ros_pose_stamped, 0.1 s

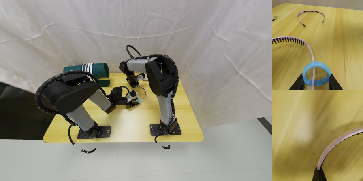R 335 -34 35, 7 -17 -98, -89 -46 1, 2. L 202 -54 27, 17 -90 -39, -98 -19 2, 40. Camera -58 -28 569, 55 -3 -83, -4 -100 1
right_pose: {position: {x: 0.3349, y: -0.0336, z: 0.0348}, orientation: {x: 0.852, y: -0.515, z: 0.075, w: 0.054}}
right_gripper: {position: 0.0016}
left_pose: {position: {x: 0.2022, y: -0.0538, z: 0.0271}, orientation: {x: 0.647, y: -0.526, z: 0.421, w: 0.357}}
left_gripper: {position: 0.0402}

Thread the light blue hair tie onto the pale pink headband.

right_pose: {position: {x: 0.3319, y: -0.0182, z: 0.0243}, orientation: {x: 0.851, y: -0.518, z: 0.064, w: 0.062}}
right_gripper: {position: 0.0000}
left_pose: {position: {x: 0.2040, y: -0.0547, z: 0.0291}, orientation: {x: 0.645, y: -0.526, z: 0.425, w: 0.357}}
left_gripper: {position: 0.0000}
